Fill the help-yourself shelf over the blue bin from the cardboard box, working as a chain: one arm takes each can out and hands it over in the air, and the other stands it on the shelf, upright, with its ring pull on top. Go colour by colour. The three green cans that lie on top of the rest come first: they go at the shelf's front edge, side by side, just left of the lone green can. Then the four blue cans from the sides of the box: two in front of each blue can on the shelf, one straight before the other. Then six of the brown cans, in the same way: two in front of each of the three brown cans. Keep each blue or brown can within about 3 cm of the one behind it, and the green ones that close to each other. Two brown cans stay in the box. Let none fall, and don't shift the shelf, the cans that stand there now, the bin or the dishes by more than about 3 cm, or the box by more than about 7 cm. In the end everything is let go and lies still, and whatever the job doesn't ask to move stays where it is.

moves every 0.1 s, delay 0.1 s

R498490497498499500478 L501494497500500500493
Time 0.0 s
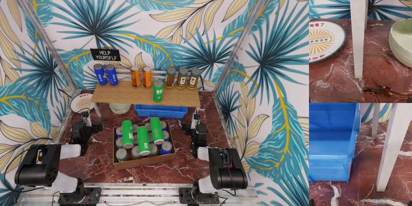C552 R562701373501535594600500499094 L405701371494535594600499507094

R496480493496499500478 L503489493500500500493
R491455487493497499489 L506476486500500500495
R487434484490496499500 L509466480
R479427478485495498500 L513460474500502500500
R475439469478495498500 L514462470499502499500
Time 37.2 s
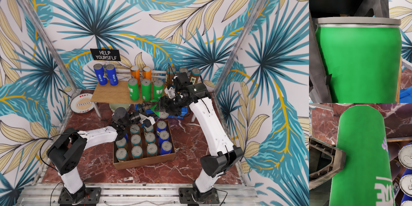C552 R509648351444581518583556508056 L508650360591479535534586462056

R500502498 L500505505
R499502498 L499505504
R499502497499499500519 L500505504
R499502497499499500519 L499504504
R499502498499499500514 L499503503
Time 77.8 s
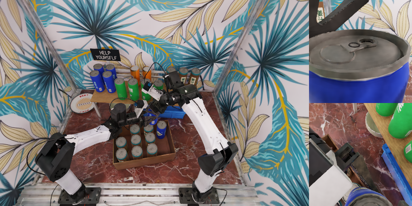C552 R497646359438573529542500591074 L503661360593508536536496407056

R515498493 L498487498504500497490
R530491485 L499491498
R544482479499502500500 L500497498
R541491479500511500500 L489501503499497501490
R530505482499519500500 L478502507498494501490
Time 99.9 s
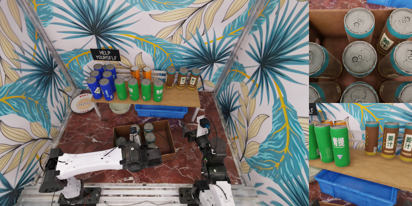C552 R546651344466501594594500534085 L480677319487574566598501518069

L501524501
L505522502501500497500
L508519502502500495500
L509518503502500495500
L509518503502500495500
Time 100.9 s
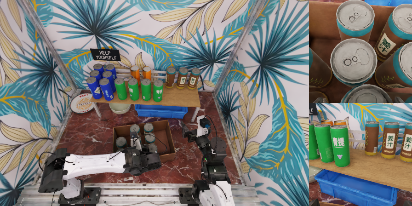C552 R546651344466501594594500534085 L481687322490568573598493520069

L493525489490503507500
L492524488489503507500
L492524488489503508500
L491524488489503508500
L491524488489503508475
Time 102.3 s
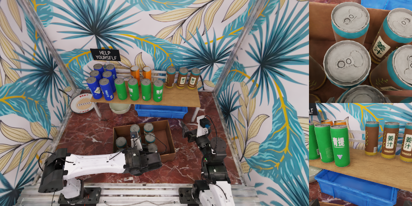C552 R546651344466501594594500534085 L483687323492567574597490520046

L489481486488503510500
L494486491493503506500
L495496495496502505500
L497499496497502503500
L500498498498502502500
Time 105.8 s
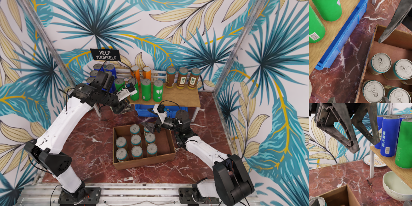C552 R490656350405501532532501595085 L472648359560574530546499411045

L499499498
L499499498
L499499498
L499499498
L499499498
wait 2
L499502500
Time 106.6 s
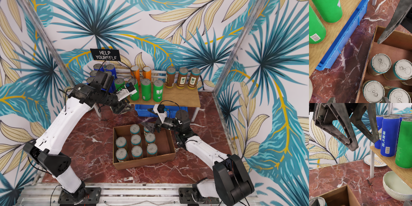C552 R489656350405501532532502595085 L472647358560573531546500411045

L499502500
L499502500
L499503500
L499502500
R509500497 L501504494499494501526
R518500493 L502505488499489500526
R534501487 L505506476499478500514
R548502479 L506502471502468499500
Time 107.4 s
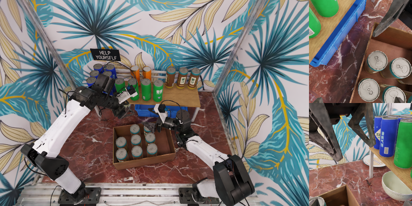C552 R493654351406500534534501594085 L473650353557576531551497414070

R546506476 L506501469503460499500
R535509476497496498500 L504500473504454499500
R517513481495494498500 L501503479504449499500
R507517486494495498500 L499508481503447499500
R502518490494496498500 L496510479503445499500
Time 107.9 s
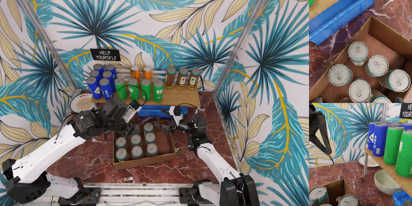C552 R506651347406498535535497594085 L480651334542576550577499436070

R502517492494498498500 L491512477503444500500
R503515494495498498500 L489520479503446502500
R503515494495499498500 L487525482504448503500
R503512495496499499500 L482534492505456503500
R501507496 L481539499506464503500
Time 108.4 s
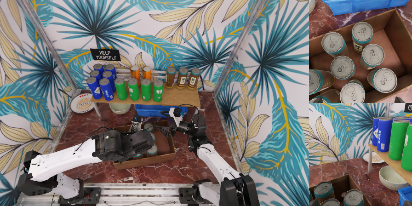C552 R507655345405501532532502595085 L485659318509577563599498489070

R501502498 L481544505506473504500
L484548506505479505500
L490546507505484505500
L494541507505488504500
L496526507506492503500
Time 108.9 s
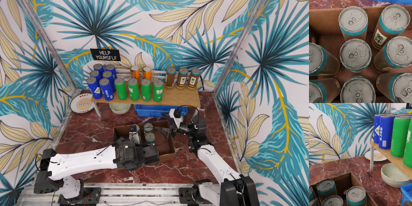C552 R507655344405501532532502595085 L481675318494577563599498513070

L496514507506495504500
L496505507506497505500
L495504506505498506500
L494505506505498507500
L493505506504499508500
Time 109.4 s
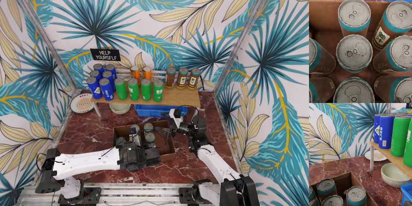C552 R507656344405501532532502595085 L481679319493577564598494518070

L493504504503499507500
L493502503502499506500
L493501501501500505500
L495501500501500503500
L497501500
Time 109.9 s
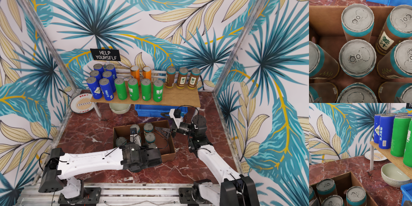C552 R507656344405501532532502595085 L480680320488574566598499519070

hold
hold
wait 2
L501507499
L502514498
L502519498
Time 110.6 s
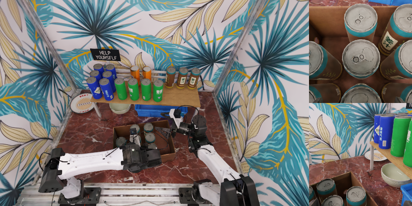C552 R507656344405501532532502595085 L479681320486573566598502518070

L505518499
L507515501500500496500
L508512501500499496500
L508508501500500496500
L505508500
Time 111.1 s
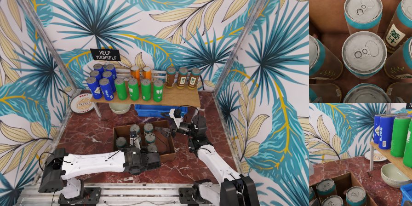C552 R507655344405501532532502595085 L479686320486573567598502518070

L504507499
L504507498
L503507498497500499500
L503507498497500499500
L503507497497500499500
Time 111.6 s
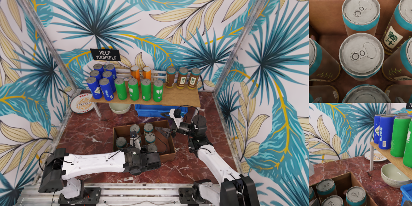C552 R507655344405501532532502595085 L479686320487572568598500518070

L502507497497500500500
L501506497497500500500
L501506497497500500500
L500505497497500501500
L499505497497500501500
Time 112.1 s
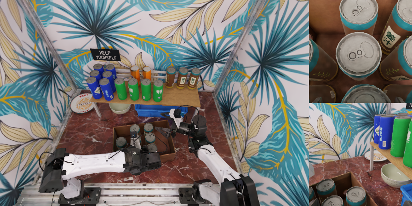C552 R507655344405501532532502595085 L480687320488572568598498519070

L498505497497500502500
L498505498497500502500
L498499497497500502500
L498494497497500502500
L498494497497501502500
L498494498
L497494499
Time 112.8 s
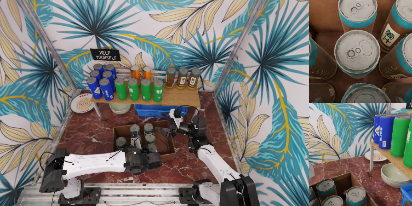C552 R507655344405501532532502595085 L481687320488573567598498519070

L497494499
L497494499
L497494499
L498494500
L499495501
L500494503
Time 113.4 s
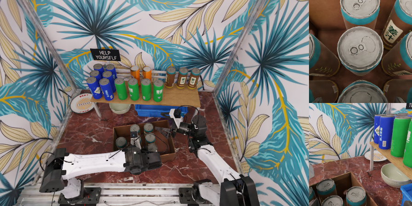C552 R507655344405501532532502595085 L479687318487576564598502518070

L502493504504499498500
L503493504504499498500
L502494504504499498500
L501494504504499498500
L500496504503499499500
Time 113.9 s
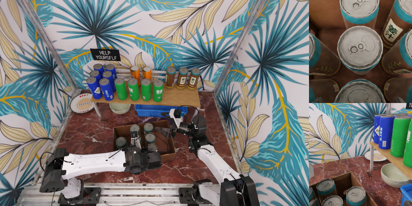C552 R507655344405501532532502595085 L480686319487575565598502518070

L500497503
L501498502
L501498501
hold
hold
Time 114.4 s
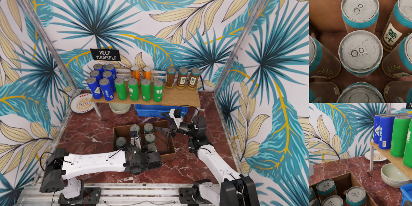C552 R507655344405501532532502595085 L480686319487574566598502518070

hold
L504506501500500497500
L507512502501500495500
L506517501501500496500
L502522500
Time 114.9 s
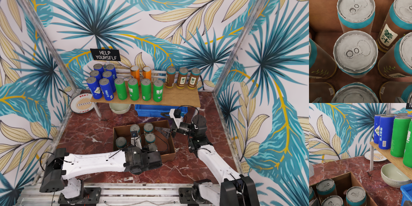C552 R507655344405501532532502595085 L481687320489574567598498518070

L498522499499500501500
L494522499499500503500
L495517498499500504500
L495514498499501504500
L497510499
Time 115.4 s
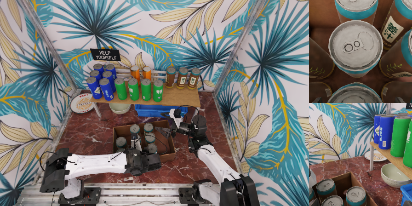C552 R507655344405501532532502595085 L481691320489574567598498519070

L496509499
L496509499499500503500
L496509499499500503500
L496508499
L498506499
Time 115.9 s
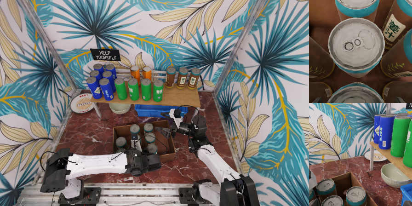C552 R507655344405501532532502595085 L480693319488574567598499519070

L499503499
hold
hold
hold
L500500500500500500474
L500500500500500500474
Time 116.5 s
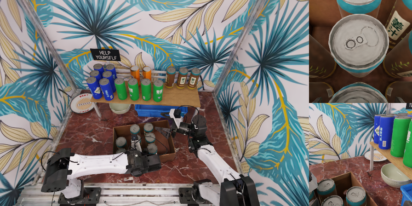C552 R507655344405501532532502595085 L480694319487574566598500519059

L500500500500500500486
L500500500500500500489
L500500500500500500489
L500500500500500500489
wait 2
L500478500
L500455500
L500456500
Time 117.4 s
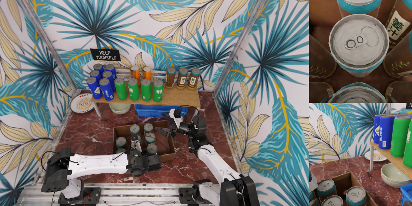C552 R507655344405501532532502595085 L480692319486574565598502518056

L500464501
L495481500
L493486500
L496486501
L498486502
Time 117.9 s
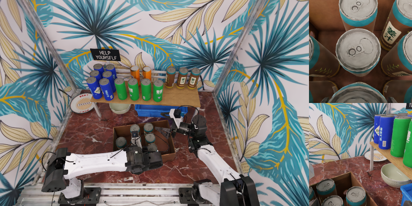C552 R507655344405501532532502595085 L480686319486575565598502518056

L500475502502504497490
L501464502502507497490
R498500501 L502444502502515497490
R496500502 L501430501501522498490
R492500503 L501429500501530499490
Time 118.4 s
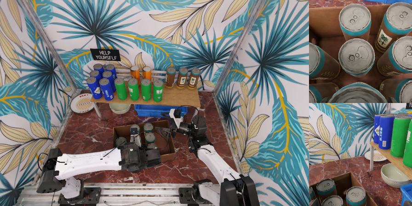C552 R507656344405501532532502595085 L481676319492574567599500511056

R490499504 L500434500500534501490
R486496504 L501445502500537502490
R484493506 L506452504500540503490
R481490508504501501500 L507463518501542501490
R479487510505501501500 L509468532501545498490
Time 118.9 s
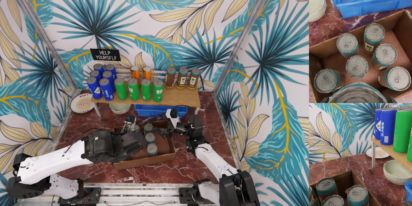C552 R503659345405503531531506595085 L477654321515576563597502474056

R477485511505501501500 L508476552502547495490
R477484512506501501500 L512481564503551493490
R479484511506501501500 L519481569505554490490
R481485510506501501500 L526479571507557487490
R484484509506501502500 L531478558509552485490
